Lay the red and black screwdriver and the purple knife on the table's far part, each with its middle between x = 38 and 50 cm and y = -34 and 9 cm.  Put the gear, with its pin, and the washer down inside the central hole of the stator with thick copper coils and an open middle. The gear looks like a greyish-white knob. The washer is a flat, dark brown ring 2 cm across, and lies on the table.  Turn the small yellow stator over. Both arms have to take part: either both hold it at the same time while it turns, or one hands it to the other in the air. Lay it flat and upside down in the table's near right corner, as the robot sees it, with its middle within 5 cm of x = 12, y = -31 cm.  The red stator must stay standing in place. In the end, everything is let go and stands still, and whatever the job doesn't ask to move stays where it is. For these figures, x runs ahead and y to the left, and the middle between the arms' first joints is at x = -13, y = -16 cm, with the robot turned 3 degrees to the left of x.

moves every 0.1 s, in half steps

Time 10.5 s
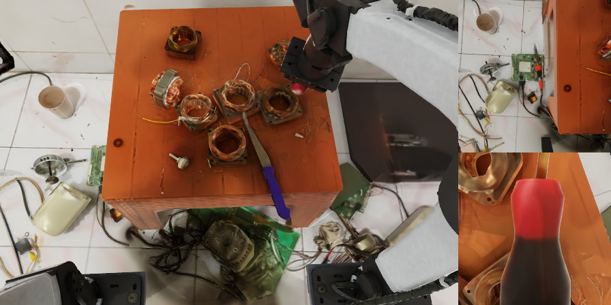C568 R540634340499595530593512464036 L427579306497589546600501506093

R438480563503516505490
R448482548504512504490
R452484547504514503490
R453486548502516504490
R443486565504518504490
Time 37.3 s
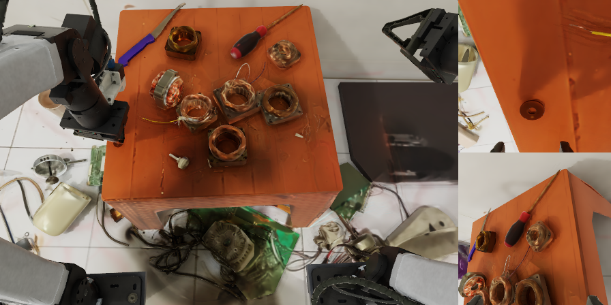C568 R572605340453552571573568499068 L447645311500600497599499486036

L504534516
L503530514
L503530510
L502530508
L503526510
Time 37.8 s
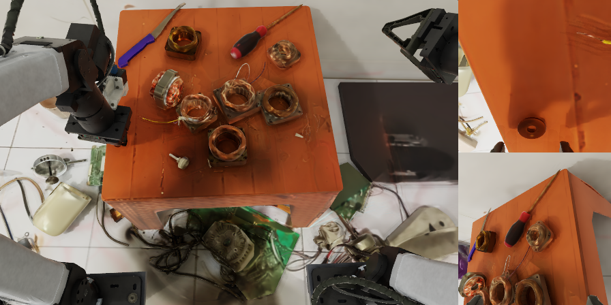C568 R572605340453552571573568499068 L447649311500600498599499486036

L503526510
L503526510
L502524508
L502518508
L502514508
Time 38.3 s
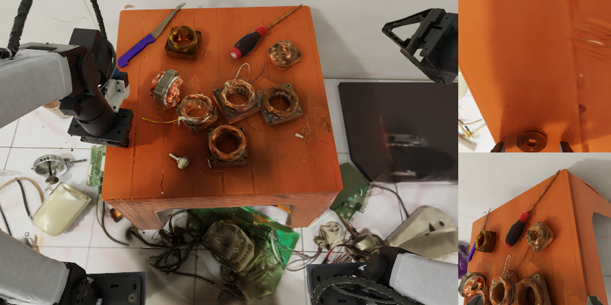C568 R572605340453552571573568499068 L447651311500600499599499486036

L502512508
L501512506
L503512505497500499495
L502510504497500499495
L502506504499500498492
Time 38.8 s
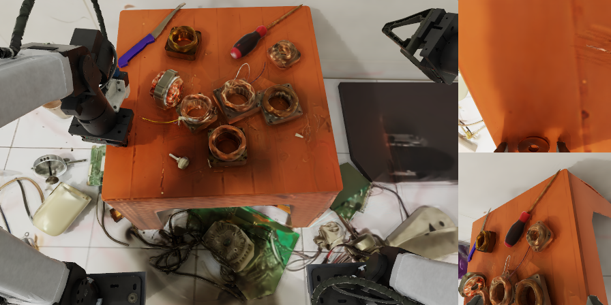C568 R572605340453552571573568499068 L447652312500600499599500486032

L502506504499500498492
L501506502499500498492
L503506501497500499492
L502506499497500499492
L502506499497500499492
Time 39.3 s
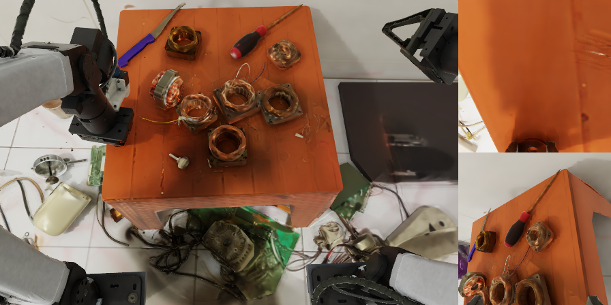C568 R572605340453552571573568499068 L447652312500600499599500486020

L502506499499500498492
L502506499499500498495
L501506497497502499495
L501506497497500499506
L501506497
L502506499
L502506499
L502506499
L501506497
L502506499
L502506499
L501506497
L502506499
L502506499
L502506499
L502506499
L501488497
L502468499
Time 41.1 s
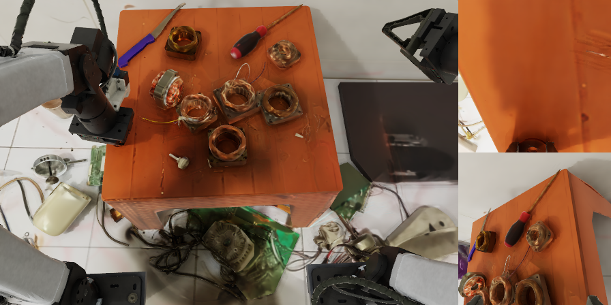C568 R572605340453552571573568499068 L447652312500600499599500486019

L502432499499506498500
L503398501499510498500
L521366501502518499500
L539344494504524498500
L561364483502526499500
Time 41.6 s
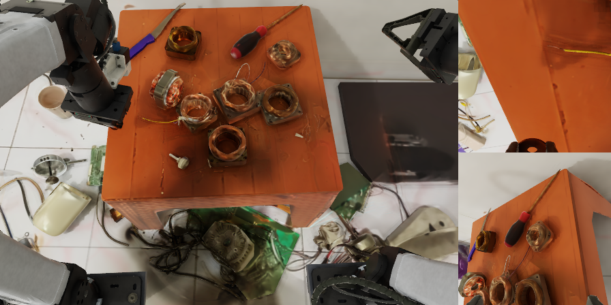C568 R572605340453552571573568499068 L451635316500600500598500479019

L571394471499524498500
L572424466496522500500
L547444469496512500500
L553456480499508498500
L562468485499506498500
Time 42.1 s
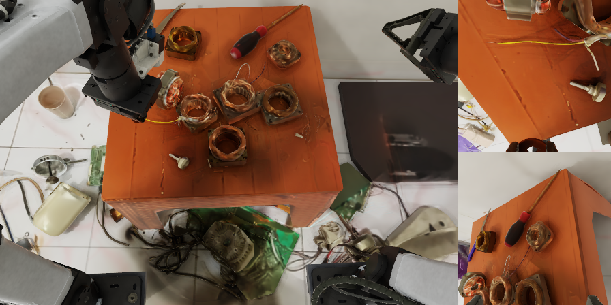C568 R572605340453552571573568499068 L465625313500600498594499465019

L579474487500508500500
L565478492502506499500
L563484493502504499500
L563486493502504499500
L579488496502506499500
